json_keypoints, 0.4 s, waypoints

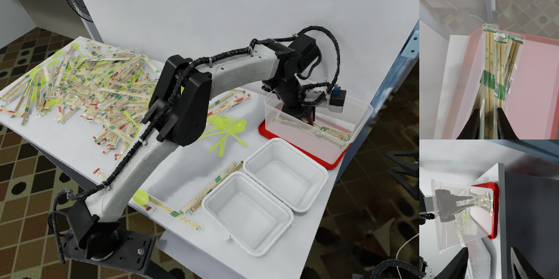R 267 -294 72, 63 64 -44, -20 -41 -89, 49. L 395 -129 40, -5 -56 -83, -97 24 -10, 19. Camera -82 -5 583, 57 20 -80, 20 -97 -10
{"right": {"points": [190.9, -370.8, 124.4, 273.3, -279.4, 102.8, 259.7, -308.1, 41.1]}, "left": {"points": [401.5, -62.5, 140.0, 376.5, -124.7, 38.5, 414.4, -134.0, 42.4]}}

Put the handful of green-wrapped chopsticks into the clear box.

{"right": {"points": [191.0, -370.9, 124.3, 273.3, -279.3, 103.0, 259.7, -308.2, 40.8]}, "left": {"points": [390.8, -61.0, 205.6, 378.8, -121.4, 100.7, 415.7, -132.0, 110.0]}}
